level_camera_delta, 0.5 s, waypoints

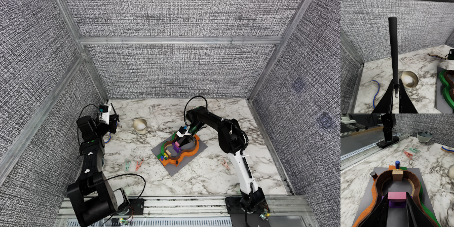R 47 798 435, -70 46 -55, -63 -3 78, 31. L -292 634 507, 31 26 91, 95 0 -32, 9. Camera 880, 0 77 64, 100 0 0

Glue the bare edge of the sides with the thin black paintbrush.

R501515501494500503496 L500500500500500500491
